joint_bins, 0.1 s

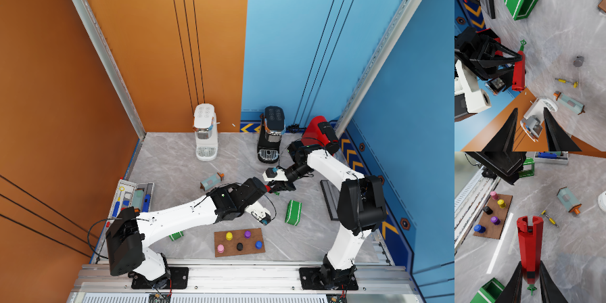R joints 13 107 83 -66 -45 -92, 305 -116 131, -16 68 -71, 97 24 1, 24. L joints -62 87 70 -30 -26 91, 259 -24 195, 67 -33 -67, -33 67 -66, 39. Camera -123 59 877, 64 1 -76, 1 -100 0

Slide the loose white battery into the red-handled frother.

123 130 130 122 129 121 1 129 131 132 123 128 112 108
